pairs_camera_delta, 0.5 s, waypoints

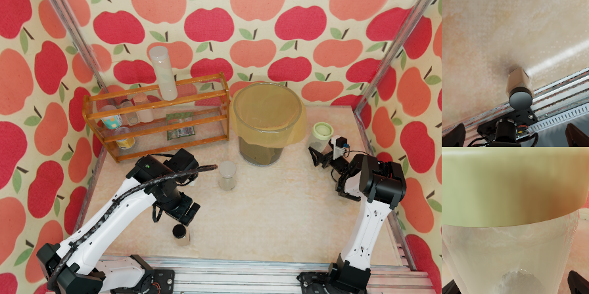R 416 -8 1052, -49 -68 54, 87 -40 28, 95. L -130 188 743, 5 54 84, 86 41 -31, 95. Camera 919, -2 -57 -82

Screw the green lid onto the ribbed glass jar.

R: position x=+23 y=+27 z=-44 rotation rx=+1.5 ry=+0.6 rz=-0.1 grip=+1 | L: position x=+0 y=+0 z=+0 rotation rx=-0.1 ry=+0.0 rz=+0.0 grip=+1
